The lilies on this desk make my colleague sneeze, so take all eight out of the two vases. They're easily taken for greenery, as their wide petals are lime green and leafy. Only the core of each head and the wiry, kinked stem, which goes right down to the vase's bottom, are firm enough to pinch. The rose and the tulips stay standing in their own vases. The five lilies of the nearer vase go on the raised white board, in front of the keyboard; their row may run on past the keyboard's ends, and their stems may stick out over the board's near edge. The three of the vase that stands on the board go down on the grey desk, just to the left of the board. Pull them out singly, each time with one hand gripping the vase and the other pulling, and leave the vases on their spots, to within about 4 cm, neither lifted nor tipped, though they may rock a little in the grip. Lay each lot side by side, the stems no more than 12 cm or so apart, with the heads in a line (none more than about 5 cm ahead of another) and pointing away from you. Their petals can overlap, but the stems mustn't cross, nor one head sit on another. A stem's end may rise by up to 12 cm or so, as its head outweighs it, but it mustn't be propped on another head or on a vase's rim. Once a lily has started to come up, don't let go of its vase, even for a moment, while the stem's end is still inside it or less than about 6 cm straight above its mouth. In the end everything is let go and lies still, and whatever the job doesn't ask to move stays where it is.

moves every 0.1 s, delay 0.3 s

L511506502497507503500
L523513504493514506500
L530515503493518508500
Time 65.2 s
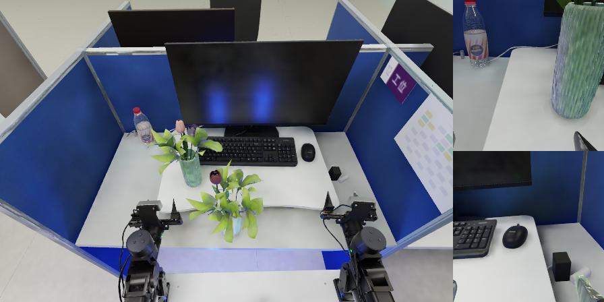C550 R594671347504502600600508496087 L439675344498512599600497503088

L531512502494519508500
L530510500495519508500
L530510499496520507500
L530509496497520506500
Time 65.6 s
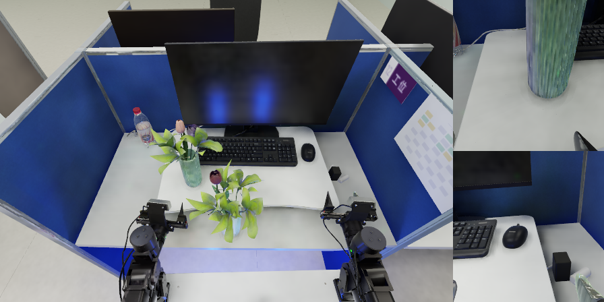C550 R594671347504502600600508496087 L447682344514523596599502486088

L529509494497521506500
R485498500501494500460 L525507493498519505500
R469496500501489500460 L522505493499517503500
R464495500502487500460 L519504494500515503500
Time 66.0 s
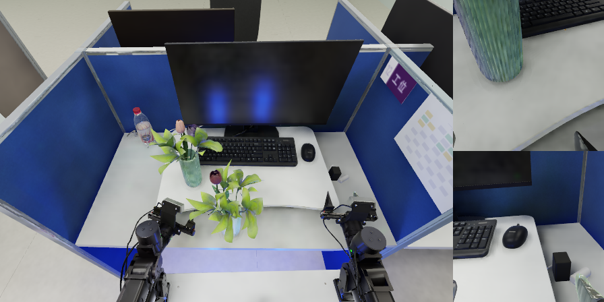C550 R594671347504502600600508496087 L458688343535533588592507461088

R466493498503488500470 L518503494500515502500
R466491495503488501483 L518503494500515502500
R466493494503488501495 L517502494500515502500
R467493490503489501500 L516502494500515501500
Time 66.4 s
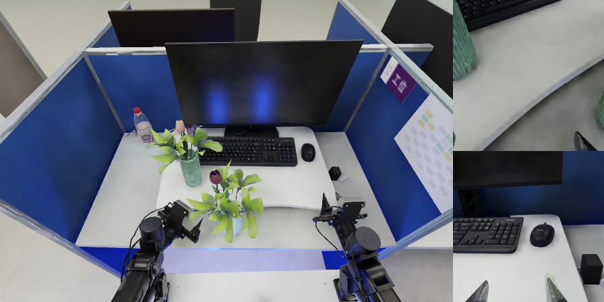C550 R581670346487500599599509513029 L467693340553539575580507440088

R467491486503488501500 L517502493500516500500
R468493486502488501500 L516502492501516500500
R469493484502488501500 L514501492501515499500
R469491482502488502500 L514501492501515499500
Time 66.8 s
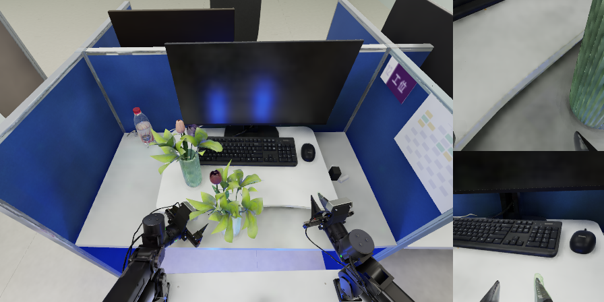C550 R568668343471498596595510529024 L472695337563543565569506428088

R469491481502488502500 L514500492501516498500
R469491481502489502500 L512499492502516497500
R469489481502489503500 L511498492502515495500
R470489481502489503500 L510498492502515495500
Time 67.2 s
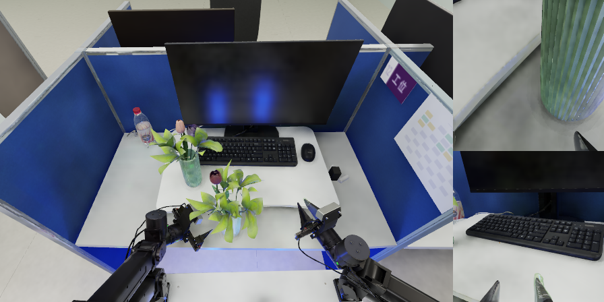C550 R555667336454497589588510546024 L477698334574543551555503417088

R482490488501493503500 L507497495502510496500
R481490489501494503500 L506495494502509495500
R473492486501492503500 L506495493502511493500
R469491483501490504500 L506494493502512491500
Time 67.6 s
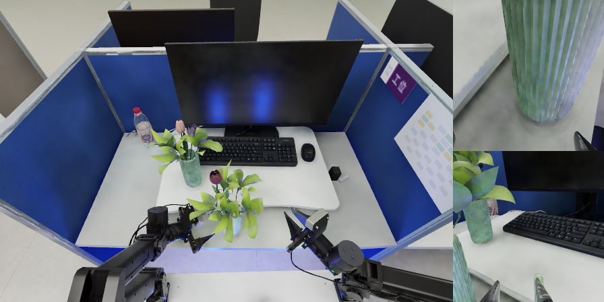C550 R543666329441496581580511559024 L481698331584540537541500409088

R479489488501494504500 L505495494502509493500
R484491490501496504500 L504494495502507493500
R485496491501496503500 L503494496502506493500
R485496490501496503500 L502494496502506494500
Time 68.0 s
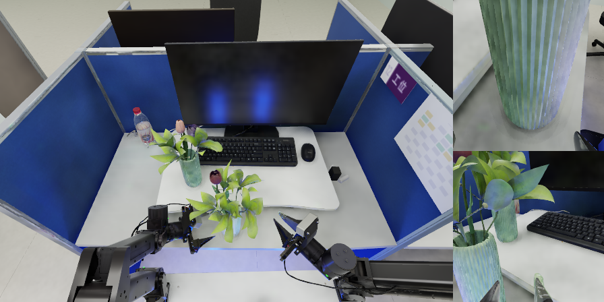C550 R534665323432495574573512567024 L483697330590533528530498405088

R488495491501496503500 L502494497502505495500
R490495494501497502500 L501496496501504495500
R492496495 L501496496501504495500
R492497495500498502500 L501496497501504496500
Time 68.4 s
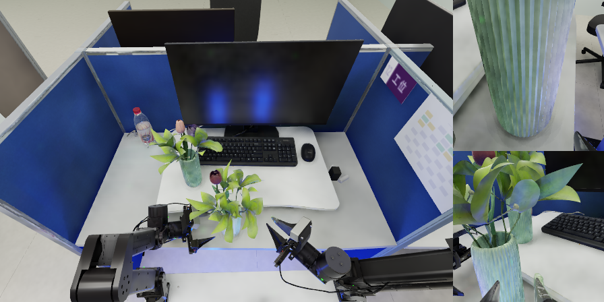C550 R528665319428494569568513572024 L483696329594526522524498403088

R493497495 L501496497501503496500
R493497495500498502500 L501497496500503496500
R493496495 L501496496500503496500
R496496497 L501496496500502497500
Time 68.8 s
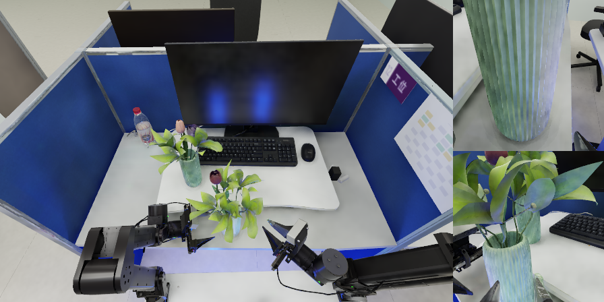C550 R525665318427494568567513573024 L483696329595523520521498402088

R498496499 L501497497500502497500
R499497500 L501498497
R500497499 L501497497
R500497500 L501497498
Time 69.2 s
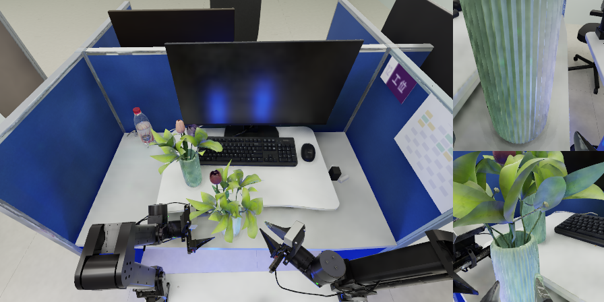C550 R523665316426493567566513574024 L484695328596521519519498402088

L500498498
hold
hold
hold
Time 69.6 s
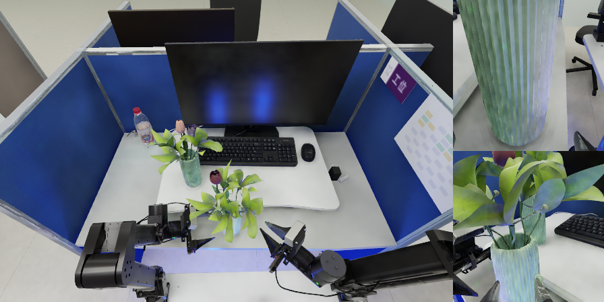C550 R523665316426493567566514574024 L484695328596520518518498402088

hold
L505503501
L510507503500500498500
R488499508503495504500 L513508507501499497500
R476498516505491507500 L513506511502498498500
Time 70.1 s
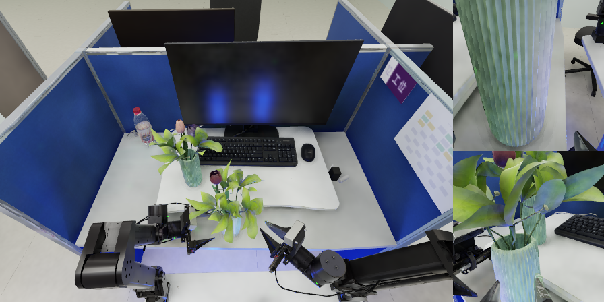C550 R523664316426493567566514574024 L484695328597519517518498402088

R470492519505490508500 L517504513503497499500
R470486519503493508500 L521505512503497499500
R473490518501496504500 L527503512503497499500
R476494516 L531501513503497499500
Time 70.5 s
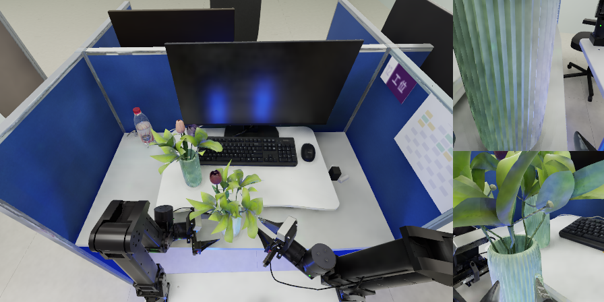C550 R516665322422488562560513579024 L490699328598516515516496401088

R486497509500499501494 L520499511502496500494
R495502502500499499494 L507498509501496500494
R500502500500499500488 L500498506500496500488
R500501500500500500489 L499498504501497500488
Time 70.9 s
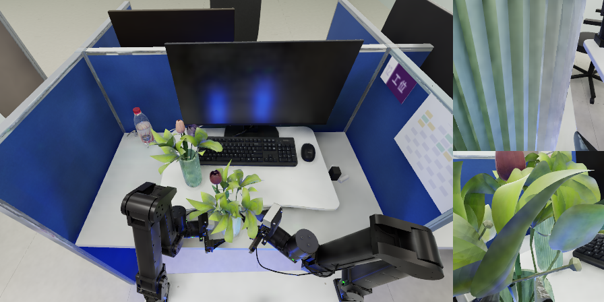C550 R507662328421484559557514581023 L499701330598515514515498401087

R500501499499500500492 L499499504501497500488
R501501499499500500494 L500499502501499500488
R501501500499500500495 L500499502501499500488
L500499502501499500494
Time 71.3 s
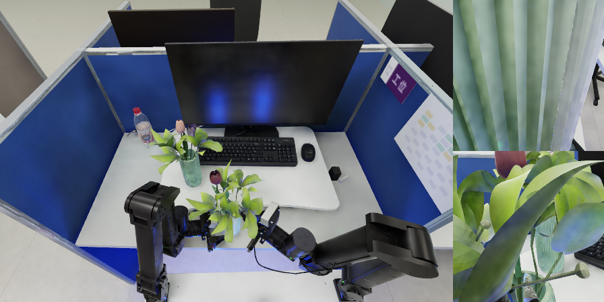C550 R506662328421484559557514581005 L500701332597515517517497402072

L500499502501499500494
L500499502501499500494
R501488499500500499504 L500501502501499500504
R500474498 L500503502
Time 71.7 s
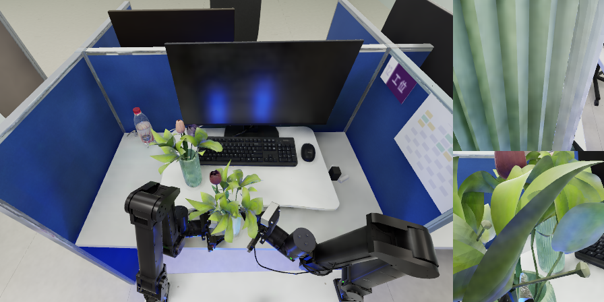C550 R506662328421484559557514581003 L500701332597515517518497402072

R500466498 L500502502
R500467498 L500502501
R500475498 L500502501
R502473497 L499502502
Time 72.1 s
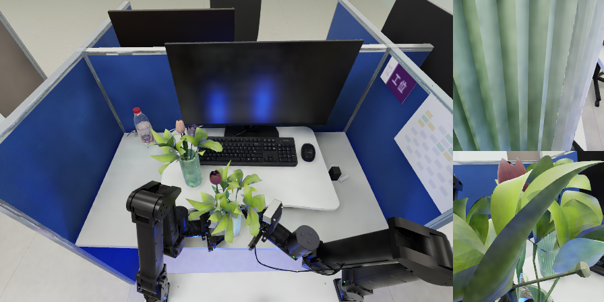C550 R507655328421483559557515581003 L500701332597514517518498402072

R503467496 L499502502
R504465496 L500502501
R506467494 L500502501
R509468494 L499502501
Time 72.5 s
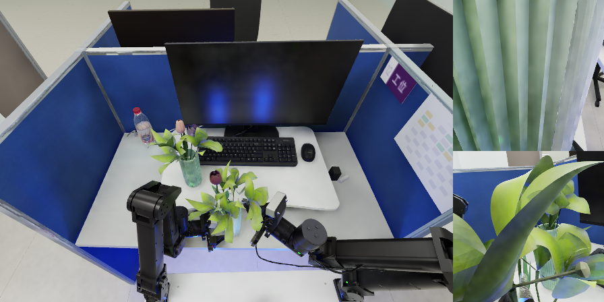C550 R508642327421484559557515581003 L500701332598514517518498402072

R510469494 L499502501
R510469494 L500502501
R510468494
R510469494 L499502501
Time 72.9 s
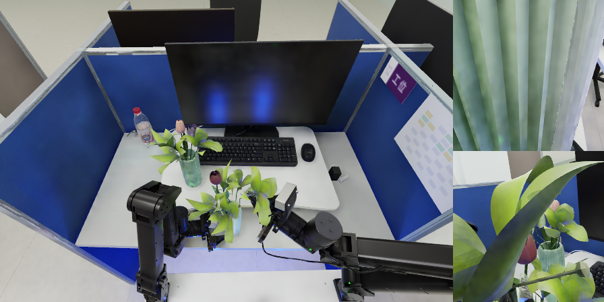C550 R511630325421484558556515581003 L500701332598514517517498402072

R506482496 L499502501
R503486498 L499502501
R503484498 L500502501
R504480498 L500502501
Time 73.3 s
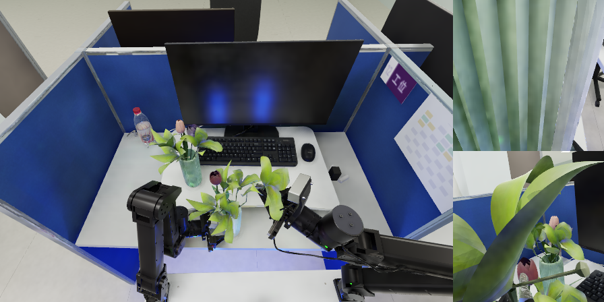C550 R515618323421484558556516581003 L500701332598514517517498402072

R503484498 L499502501
R502488498 L499502502
R502489499 L499502502
R502489499 L499502501
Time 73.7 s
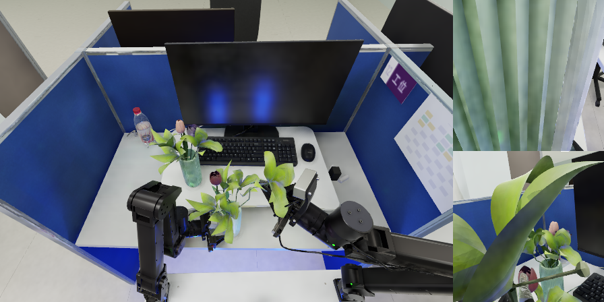C550 R516613322420484558557515581003 L500701332598514517517499402072

R502489499 L500502501
R502490499 L500502501
R502490499 L499502501
R501493499 L499502502
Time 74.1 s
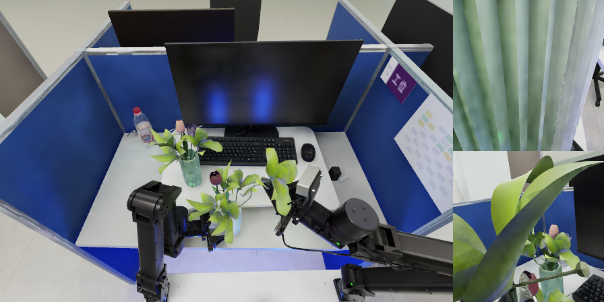C550 R517609322420485559557515581003 L500701332598514517517499402072

R500495500 L499502501
R500497500 L500502501
R500496500 L500502501
R500496500 L499502501
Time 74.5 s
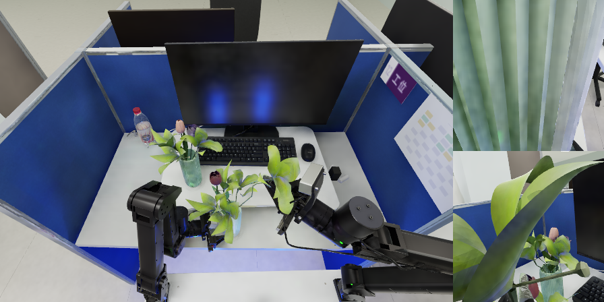C550 R518608321420485559557515581003 L500701332598514517517499402072

R500496500 L499502502
R500497500 L499502501
R500498500 L500502501
L500502501
L499502502
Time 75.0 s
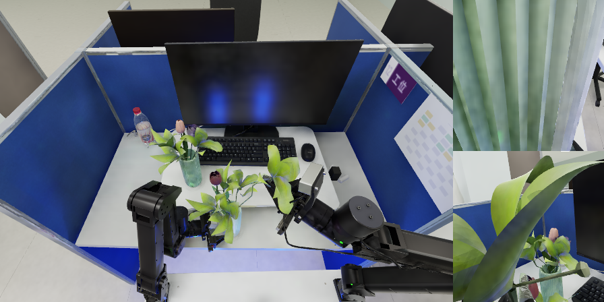C550 R518607321420485559557515581003 L500701332598514517517499402072

L499502502
R511508507496501499500 L499502501
R521518514491502497500 L500502501
R525526517488502494500 L500502501
R513523510490500495500 L499502502
R513524509490500495500 L499502502
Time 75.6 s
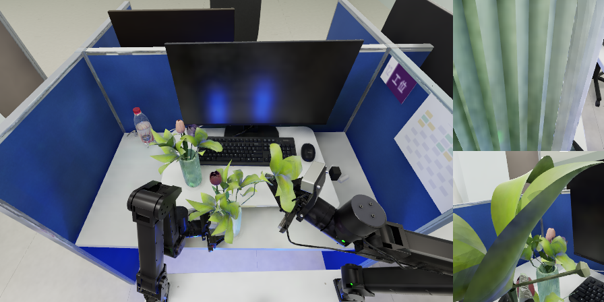C550 R521607323421486560558515580003 L500701332598514517517499402072

R519525513489501495500 L499502501
R524529516487502494500 L499502501
R514522509490500495500 L499502501
R513522509490500495500 L500502501
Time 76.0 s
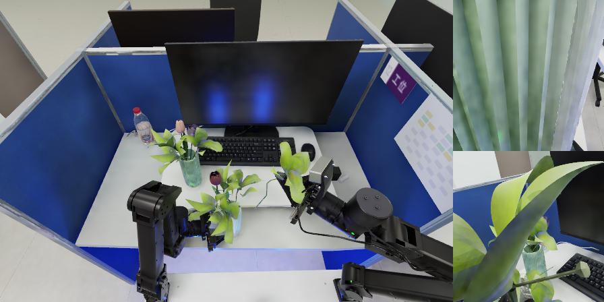C550 R529614329423497564562521575003 L500701332598514517517499402072

R519522513489501496500 L500502501
R524526516487501495500 L499502501
R515519508490499497500 L499502502
R514518507490499497500 L499502501
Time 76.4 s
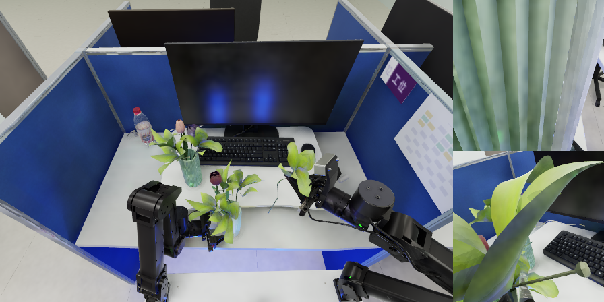C550 R536622335426511566567526570003 L500701332598514517517499402072

R519521512489501496500 L500502501
R524526515487502495500 L500502501
R514519508491500496500 L499502502
R514518507491499496500 L499502502
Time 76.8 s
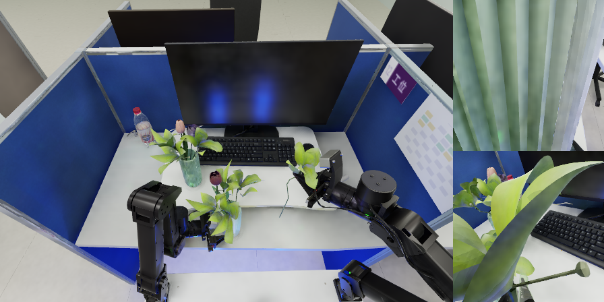C550 R544629340429522566570531564003 L500701332598514517517499402072

R519521511490500495500 L499502501
R524526514487501494500 L499502501
R514519507491500497500 L500502501
R514518507491500497500 L500502501
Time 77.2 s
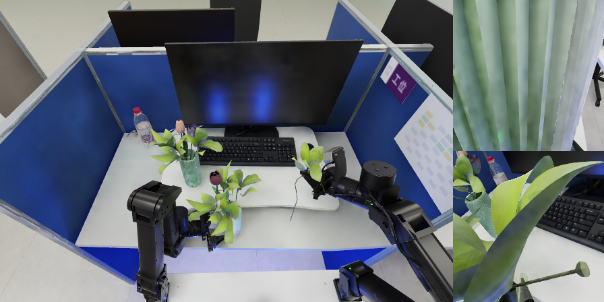C550 R552636346433535565574535557003 L500701332598514517517499402072

R518520510489501496500 L499502501
R521525512487501494500 L499502502
R521526511486501494500 L499502501
R522525512485501494500 L499502501
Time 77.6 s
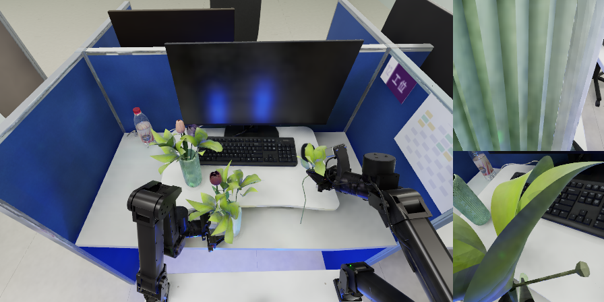C550 R560644351437547562578537550003 L500701332598514517517499402072

R518522509487501495500 L500502501
R518524508486502495500 L500502501
R520525511484503494500 L499502501
R516521507487503495500 L499502502
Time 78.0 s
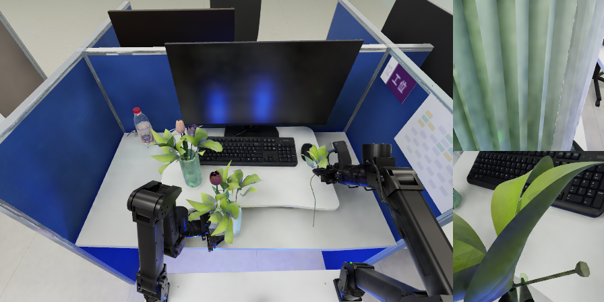C550 R568653357444562555583539541003 L500701332598514517517499402072

R516521506486503494500 L499502502
R518523508483504493500 L499502501
R520529510480505491500 L500502501
R519528507479505491500 L500502501
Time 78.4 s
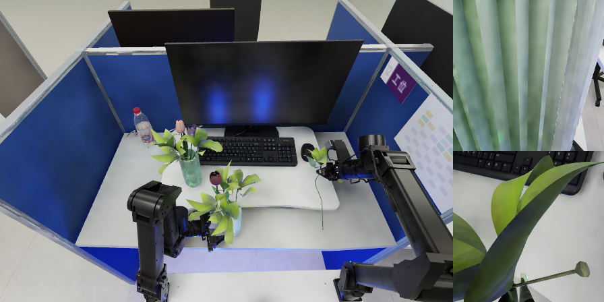C550 R575661362451575545587538531003 L500701332598514517517499402072

R517525506479505492500 L499502501
R515525504479505492500 L499502502
R514525503479505492500 L499502501
R514524503478506492500 L500502501
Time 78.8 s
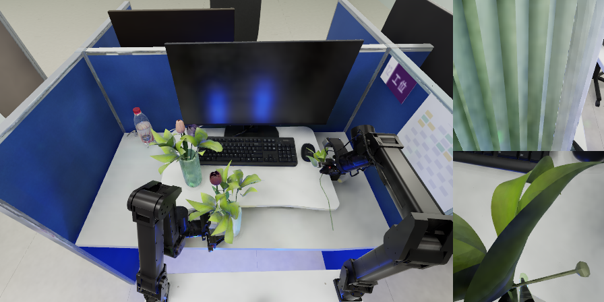C550 R582670368463588529593533518003 L500701332598514517517499402072

R515524503478506491500 L500502501
R515524501478506491500 L499502501
R512525499480506493500 L499502502
R509524497484505494500 L499502501
